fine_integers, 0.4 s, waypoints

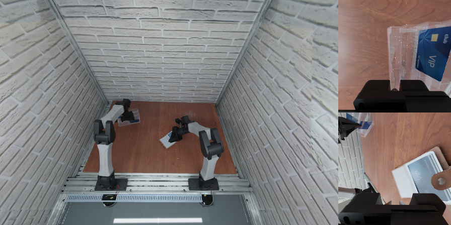R 283 -87 70, -4 77 -64, 7 -64 -77, 19. L 497 237 60, 18 7 -98, 95 23 19, 0. Camera -118 -52 935, 62 -2 -78, -1 -100 2
28341,-8676,7034,-22657,-1019,39,1867,49698,23705,6048,18744,23835,2614,26

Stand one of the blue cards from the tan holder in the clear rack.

29607,-9597,7793,-22542,-799,-478,1964,49697,23705,6050,18748,23823,2621,1536
